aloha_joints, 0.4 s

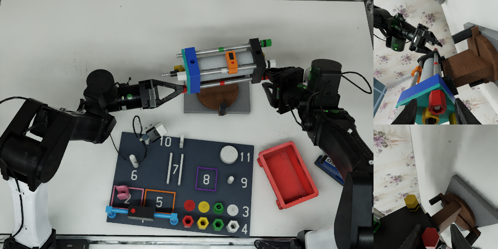R joints 0 93 49 3 -29 83, 419 -226 122, 68 49 -55, -59 -10 -80, 35. L joints -22 124 53 68 58 116, 379 -3 130, 18 -98 -1, 41 9 -91, 46. Camera -23 -23 990, 34 0 -94, 1 -100 1
[-0.377, 2.163, 0.925, 1.193, 1.008, 2.026, 0.51, -0.001, 1.622, 0.856, 0.055, -0.511, 1.441, 0.39]

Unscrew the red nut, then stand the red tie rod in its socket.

[-0.378, 2.175, 0.925, 1.219, 1.008, 2.011, 0.00, 0.000, 1.623, 0.867, 0.059, -0.511, 1.435, 0.00]
